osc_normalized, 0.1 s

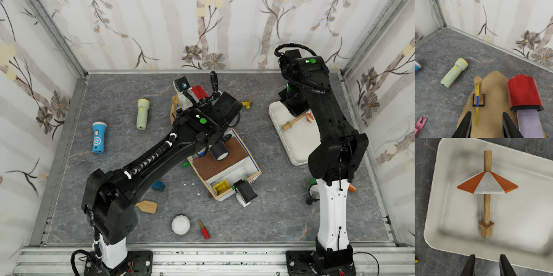R 477 -269 117, 11 -26 -96, -87 -49 4, 25. L 421 102 227, 76 40 -51, 48 -88 3, 35. Camera 2 36 858, 45 0 -89, 0 -100 0

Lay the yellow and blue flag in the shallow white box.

[0.000, 0.000, 0.000, 0.000, 0.000, 0.000, 0.48, -0.001, 0.003, 0.001, 0.004, -0.004, 0.002, 0.31]
